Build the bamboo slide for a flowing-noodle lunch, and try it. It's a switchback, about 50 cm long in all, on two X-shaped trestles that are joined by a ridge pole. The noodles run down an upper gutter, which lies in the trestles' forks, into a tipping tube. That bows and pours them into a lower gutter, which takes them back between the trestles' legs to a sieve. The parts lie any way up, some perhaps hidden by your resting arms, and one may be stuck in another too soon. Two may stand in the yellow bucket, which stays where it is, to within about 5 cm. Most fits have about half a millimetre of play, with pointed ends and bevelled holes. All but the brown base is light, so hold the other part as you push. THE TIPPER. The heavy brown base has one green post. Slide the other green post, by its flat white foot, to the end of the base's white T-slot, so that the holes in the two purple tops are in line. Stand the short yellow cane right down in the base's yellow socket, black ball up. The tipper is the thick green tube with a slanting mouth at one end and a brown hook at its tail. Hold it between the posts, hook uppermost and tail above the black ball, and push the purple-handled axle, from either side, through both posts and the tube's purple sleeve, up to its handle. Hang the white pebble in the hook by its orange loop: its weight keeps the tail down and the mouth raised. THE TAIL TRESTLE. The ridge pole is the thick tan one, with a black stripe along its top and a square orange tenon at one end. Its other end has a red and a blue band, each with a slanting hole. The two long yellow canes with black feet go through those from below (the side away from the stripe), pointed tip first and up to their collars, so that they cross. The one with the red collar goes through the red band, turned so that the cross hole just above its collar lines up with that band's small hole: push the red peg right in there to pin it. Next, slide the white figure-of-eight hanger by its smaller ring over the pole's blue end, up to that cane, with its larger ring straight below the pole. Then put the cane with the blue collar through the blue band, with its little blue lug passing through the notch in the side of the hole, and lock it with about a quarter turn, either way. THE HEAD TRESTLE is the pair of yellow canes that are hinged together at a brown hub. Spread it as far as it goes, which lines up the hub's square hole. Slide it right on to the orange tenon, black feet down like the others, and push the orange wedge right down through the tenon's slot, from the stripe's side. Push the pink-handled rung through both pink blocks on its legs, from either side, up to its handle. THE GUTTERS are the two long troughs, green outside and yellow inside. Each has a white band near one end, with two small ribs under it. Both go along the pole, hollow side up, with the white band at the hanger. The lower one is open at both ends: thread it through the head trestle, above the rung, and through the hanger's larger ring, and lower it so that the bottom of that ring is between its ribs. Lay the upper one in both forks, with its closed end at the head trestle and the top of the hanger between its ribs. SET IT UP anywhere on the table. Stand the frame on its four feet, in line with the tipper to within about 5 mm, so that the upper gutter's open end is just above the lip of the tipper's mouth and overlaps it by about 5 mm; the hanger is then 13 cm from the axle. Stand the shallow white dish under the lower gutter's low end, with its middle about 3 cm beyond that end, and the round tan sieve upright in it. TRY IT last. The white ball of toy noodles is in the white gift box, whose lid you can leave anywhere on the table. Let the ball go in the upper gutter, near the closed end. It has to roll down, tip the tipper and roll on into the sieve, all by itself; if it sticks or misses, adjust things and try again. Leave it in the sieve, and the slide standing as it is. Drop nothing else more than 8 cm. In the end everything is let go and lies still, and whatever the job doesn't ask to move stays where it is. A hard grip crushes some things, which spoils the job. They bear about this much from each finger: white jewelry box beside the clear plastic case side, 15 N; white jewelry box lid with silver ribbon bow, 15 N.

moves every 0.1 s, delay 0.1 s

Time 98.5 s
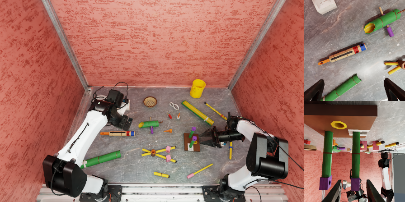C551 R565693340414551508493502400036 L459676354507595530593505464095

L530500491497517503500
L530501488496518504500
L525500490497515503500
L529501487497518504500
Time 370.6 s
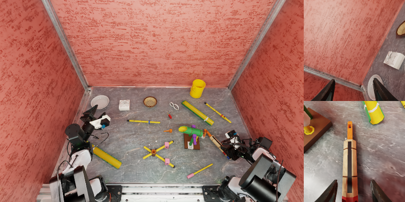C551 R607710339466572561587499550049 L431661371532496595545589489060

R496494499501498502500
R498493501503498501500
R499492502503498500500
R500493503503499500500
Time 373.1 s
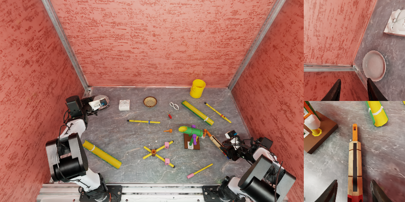C551 R606708339464570561586500551049 L413676400512539591532585459041

L488545509474500511492
L489546505474501511494
L491546502473502511493
L493545498474503511495
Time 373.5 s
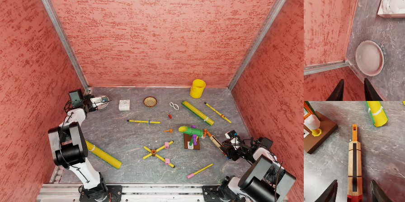C551 R606708339464570561586500551049 L408685407505558581524578442032

L497536494479503508500
L499533491481504507500
L499530490482504506500
L499527493483504506500
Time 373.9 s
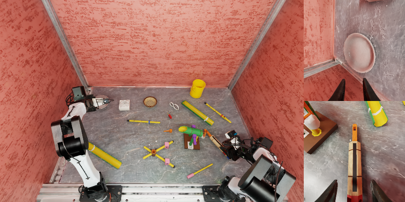C551 R606708339464570561586500551049 L406694407500573568515567428028

L501524493486504504500
L502522491487504503500
L502521491487504502500
L502520492488504503500
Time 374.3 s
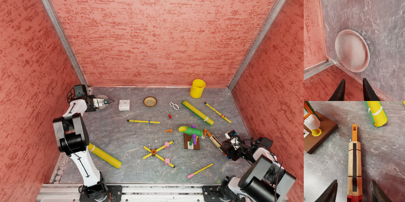C551 R606708339464570561586500551049 L404698407499579561510561422028

L502520493488504503500
L503521491487504503500
L503520492489503502500
L504516492491502501500
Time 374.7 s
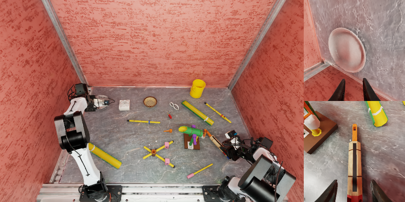C551 R606708339464570561586500551049 L404701407497583555506555417028

L505514492493502500500
L505511493494502499500
L505510495495502499500
L505510495496502499500
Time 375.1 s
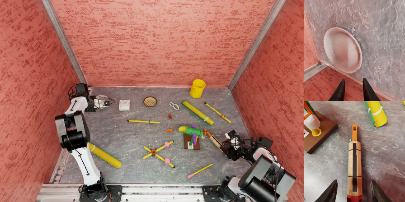C551 R606708339464570561586500551049 L403702406496585552505553415028

L505510495496502499500
L504510495496501498500
L504508496497501499500
L502504497
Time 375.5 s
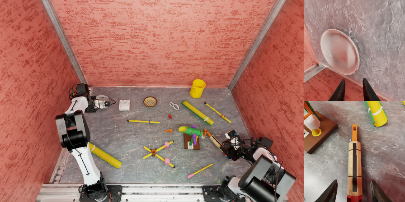C551 R606708339464570561586500551049 L404704406497587550504550414028

hold
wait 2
L500508504
L500516508
L500516508
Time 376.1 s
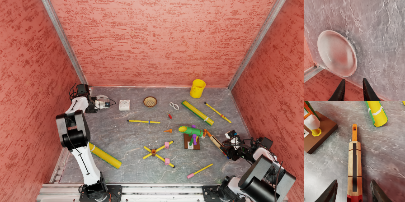C551 R606708339464570561586500551049 L404705405497587549504549413028

L500518510
L499514511
L499513513
L499509511
